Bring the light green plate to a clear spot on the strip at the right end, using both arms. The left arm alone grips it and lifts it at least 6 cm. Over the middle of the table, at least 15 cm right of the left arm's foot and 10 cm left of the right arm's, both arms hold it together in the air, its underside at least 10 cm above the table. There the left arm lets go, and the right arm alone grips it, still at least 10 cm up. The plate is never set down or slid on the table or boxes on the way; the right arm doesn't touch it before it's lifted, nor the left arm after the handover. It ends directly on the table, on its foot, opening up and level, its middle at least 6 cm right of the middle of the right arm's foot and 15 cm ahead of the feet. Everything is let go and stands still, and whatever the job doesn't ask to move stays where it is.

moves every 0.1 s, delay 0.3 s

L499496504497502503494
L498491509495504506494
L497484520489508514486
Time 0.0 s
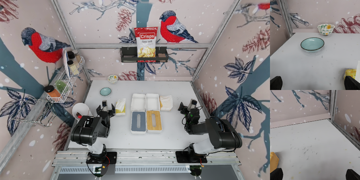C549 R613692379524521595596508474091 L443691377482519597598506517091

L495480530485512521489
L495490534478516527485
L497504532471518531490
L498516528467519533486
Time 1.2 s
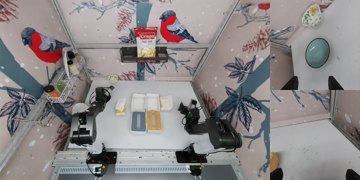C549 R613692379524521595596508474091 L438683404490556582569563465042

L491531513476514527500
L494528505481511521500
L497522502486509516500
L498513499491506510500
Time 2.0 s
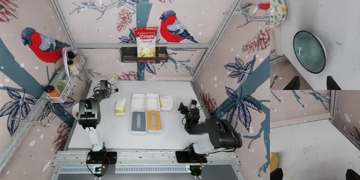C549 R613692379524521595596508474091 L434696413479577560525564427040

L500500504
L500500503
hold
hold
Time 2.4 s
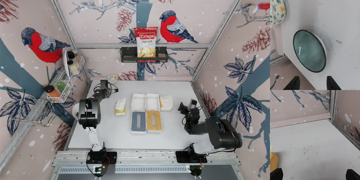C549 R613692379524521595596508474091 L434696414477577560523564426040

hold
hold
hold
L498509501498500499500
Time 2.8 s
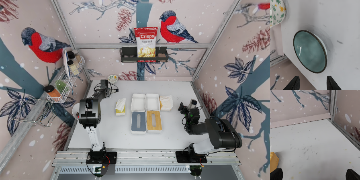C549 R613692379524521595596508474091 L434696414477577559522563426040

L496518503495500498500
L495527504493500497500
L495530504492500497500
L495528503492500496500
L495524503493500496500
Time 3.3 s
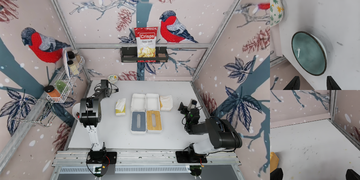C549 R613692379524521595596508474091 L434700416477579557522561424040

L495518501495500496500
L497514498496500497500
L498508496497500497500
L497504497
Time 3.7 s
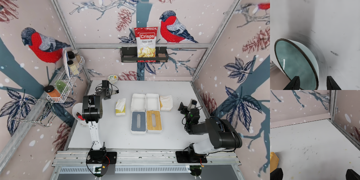C549 R613692379524521595596508474091 L434707418478583551523555420040

L497502498
L497502499
L497502498
L497502498
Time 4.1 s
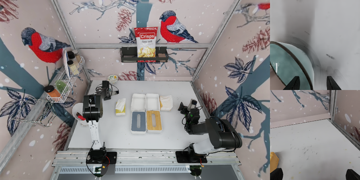C549 R613692379524521595596508474091 L434710417479585549524553419040

L497502498
L498502499
hold
hold
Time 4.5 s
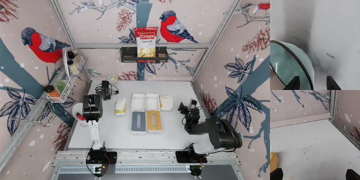C549 R613692379524521595596508474091 L433710417480585549524553418040

hold
hold
hold
L500500500500500500460
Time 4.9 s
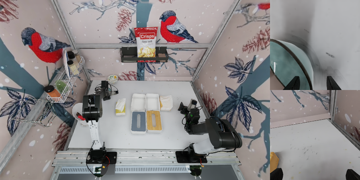C549 R613692379524521595596508474091 L433710417481585548525552418040

L500500500500500500460
L500500500500500500483
L500500500500500500494
L500500500500500500494
L500500500500500500494
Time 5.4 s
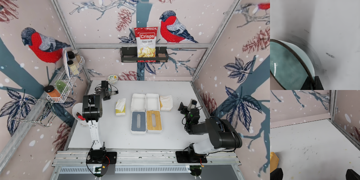C549 R613692379524521595596508474091 L433710417481585548525552418006

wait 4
R499494500498499501500 L500486499
R498489500497498502500 L500472499
R492476500494496504494 L503446498500505500494
R485468501491493506494 L506420499502510500494
R474469499483490509491 L521404492505518500494
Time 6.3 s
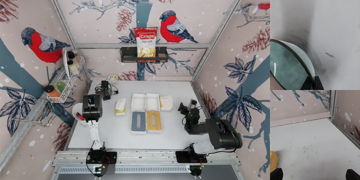C549 R613693378524523594596508474091 L433710416481586547525551417006

R464480495476487512494 L535396482506524500494
R451492491466483515491 L555412468504530500495
R445499486460481517493 L570432460502534500495
R441501482457480518490 L583457453500538499495
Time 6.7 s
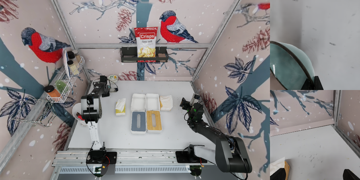C549 R609676381517524595597512479082 L435695415486588546517548414005

R439503479455479519494 L585472449499540499495
R438508476454479519491 L582483446499539499495
R437508473454479520493 L580485447500539499495
R435504470455479520490 L580485449501538498495
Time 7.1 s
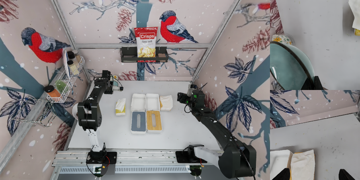C549 R592664382494550587597523494070 L455676405502587549489549413005

R434499470456478521493 L580485449502537498495
R431497469457478521489 L578487449502535497495
R428495468458479520492 L576489448501533497495
R430498467462481518491 L567490454501527497495
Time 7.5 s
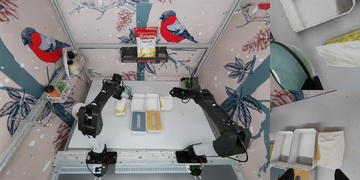C549 R573661381466574558592540502057 L481675390520589540456545422005

R434498468465483517494 L559489459502522497495
R451503471472488513494 L543489470502515496495
R464505476478492510500 L531489478502510496495
R480504480485496506500 L518489488502505496495
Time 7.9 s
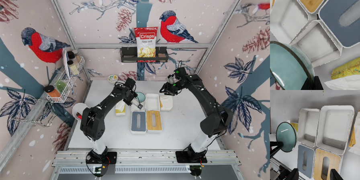C549 R548658377442579518581559504043 L508675374533590529431543442005

R489499486490498504500 L510489494503503497495
R494496490494498503500 L506489497503501497495
R496497492495499502500 L506489497503501497495
R496499493495499502500 L506489497503501497495
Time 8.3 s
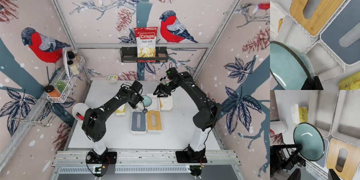C549 R540660373436577503577564500040 L514675369535590526427544447005

R496500493495499502500 L506489497503501497495
R496500495496499502500 L504489498503501497495
R497500496 L503489500502500497495
R498499498 L502490501502500497495
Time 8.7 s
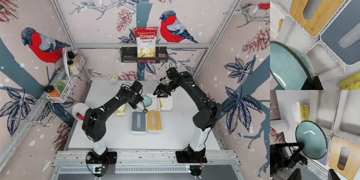C549 R540659372435576501576565498040 L515675368535590525427544448005

L502492501502500497495
L502494501
L501497501
hold
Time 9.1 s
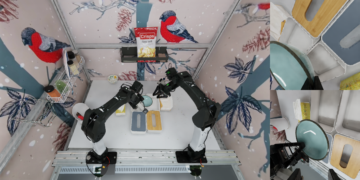C549 R539659371434575499575566497040 L515674368536589527427545448005

hold
L500502500
L499502500
L499502500
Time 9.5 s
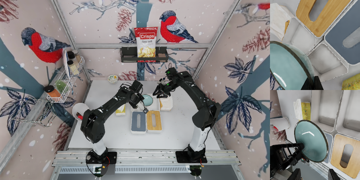C549 R539659371434575499575566497040 L516672368538588528428547449005

L499502500
L500502499
L500502499
L500502500
L499502500
R497510501501500497500 L499502500
R493520501501500495500 L500502500
R491529502501500493500 L500502499
R492534503501500492500
R495531506502501493500 L499502500
R496530507503502493500
R499524506503502494500
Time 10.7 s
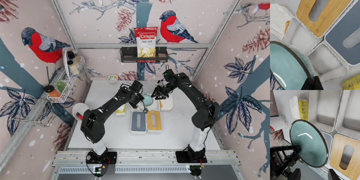C549 R536664370437577497577563498040 L516672368539588528428548449005

R501519506503502495500
R502512506503501496500
R503508505502501497500
R503506504502501498500
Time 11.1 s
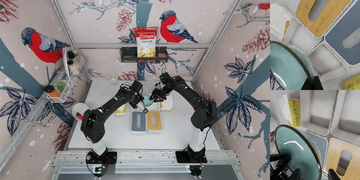C549 R534672370441580496581559498040 L516672368539588527428547449005

R502506503
R503506502
R503506502
R503504501
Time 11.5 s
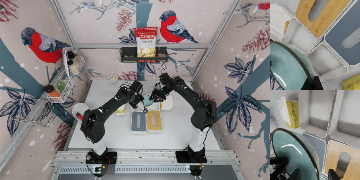C549 R534673371441581498581558498040 L516672368539588527428547449005

R502501501
hold
hold
R500497500
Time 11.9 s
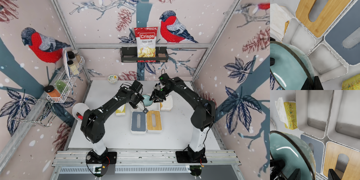C549 R535675371443582499582557498040 L516672368539588527428547449005

R500497500
R500497500
R500497500
R500497500
R500497500
R500497500
R500497500500500500460
R500497500500500500460
R500498500500500500483
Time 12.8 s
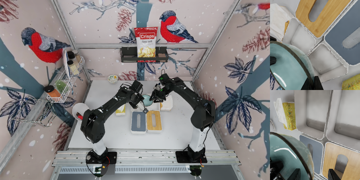C549 R535675371443582499582557498040 L516672368539588527428547449005

R502499500500501499492
R502499500500501499492
R502499500500501499492
R502499501
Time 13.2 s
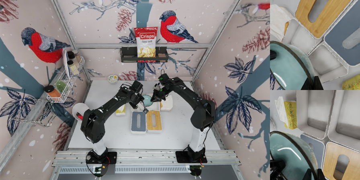C549 R534675371443582498582557500010 L516672368539588527428547450005

hold
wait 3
L499500500500499501535
L499500500500499501535
R499498501 L499500499499500501524
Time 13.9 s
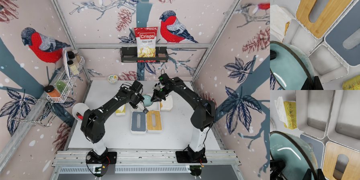C549 R535675371443582498582557500010 L516672368539588527428548450005

R496497500501498503493
R496497500501498503493
R496497500501498503493
R496497500501498503493
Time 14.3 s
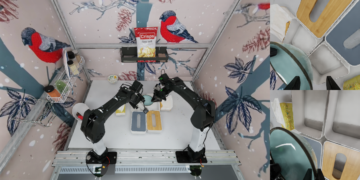C549 R536675371445584499584554497008 L516672368539588528428548450039

R496497500501498503493
R497497500501498503493 L499502499
R498498500
hold
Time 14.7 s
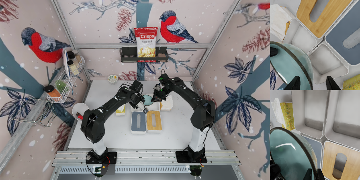C549 R535675371445583499583555497008 L516672368539588527428547450039

hold
hold
hold
hold
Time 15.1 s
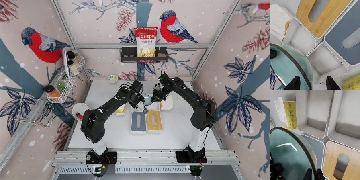C549 R534675371443582498582557499008 L516672368539588527428547450039

hold
hold
hold
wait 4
L496492497
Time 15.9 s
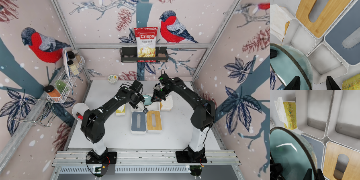C549 R535675371443582498582557499008 L516672368539588527428547450039

L491482494
L485467490
L480454489
R513500502500505499493 L479451487
R526500504500511499493 L479453483
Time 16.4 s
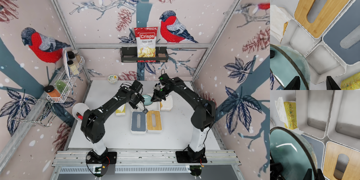C549 R535675371443582499582557499008 L515670367537589526427545449039

R546499507500522498493 L484465483
R559497512501530498493 L487474485
R563496515502537497493 L492484488
R562497518502540497493 L495487491
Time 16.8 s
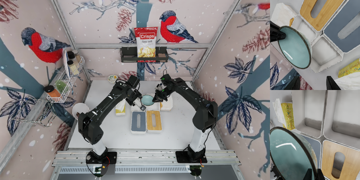C549 R539675370443582501582557494008 L510659366537588528428547449039

R558500519502541496493 L497489492
R557502520501542496493 L499488494501501497500
R557503520501543496493 L499487495502501497500
R558503520501544496493 L499487495502501497500
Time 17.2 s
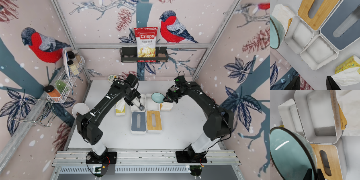C549 R561673373449583524574556462008 L508657364536590526427544448039

R559504520502545496493 L500488496502501497500
R560504521502545496493 L500490497502501497500
R562507521502545495493 L500495499
R564509521502546495493
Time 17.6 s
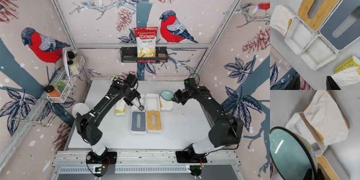C549 R576674375463584539557554438008 L507655363536589527427545449039

R567516519502546495493 L501502501
R569521518503546494493 L501503501
R567531518503544494493 L501503501
R563540518503542494493 L501502501
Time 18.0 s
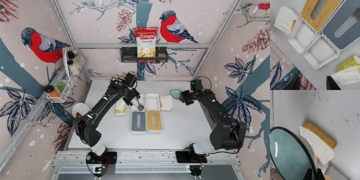C549 R593677379483585549527552419008 L507653362539588528428548450039

R550549518503531494493 L501502501
R540555516502521495493 L501502501
R528551514503512495493 L501502501
R522545515504508495493 L501502501
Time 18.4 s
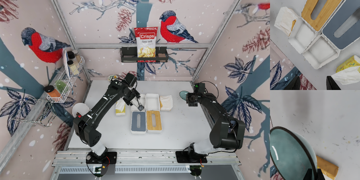C549 R612689382507586551493551415008 L507653362539588528428548450039

R516536515505506494493 L501502501
R514531515504505494493 L501502501
R513524513504505495493 L500502501
R512520511503505495493 L500502501
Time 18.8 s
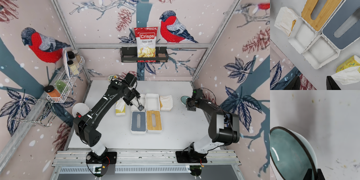C549 R617703382510586549487550415008 L507653362539588528428548450039

R512514508502505495493 L500502500
R511510507501504495493 L500502500
R511508505500505495493 L500502500
R510508504499505495493 L500502500
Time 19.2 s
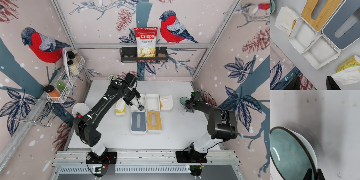C549 R617710384511585552487553416008 L507653362539588528428548450039

R510509503499505496493 L500502500
R510510502499504496493 L500502500
R509508502499504496493 L500502500
R507504501499503497493
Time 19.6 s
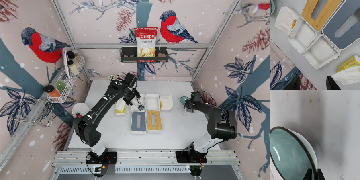C549 R618710385512584553487554417008 L507653363539588528428548450039

R504501501
hold
hold
hold
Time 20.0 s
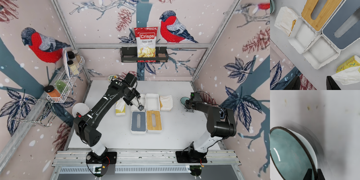C549 R620712386516584552486554417008 L507653363539588528428548450039

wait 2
R499500500500499500533
R499500499500499500533
R499500499500500500523
hold
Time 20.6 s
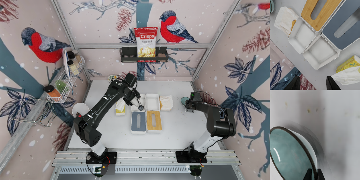C549 R620712386517584552486554417016 L507653363539588527428548450039

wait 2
R499495495
R498489492
R496477484
R494467477
R492461473
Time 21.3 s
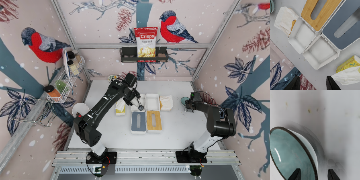C549 R620712386517584552486554417040 L507653363539588527428548450039

R490465470
R490477472495499501500
R490485476495499501500
R493492484495499501500
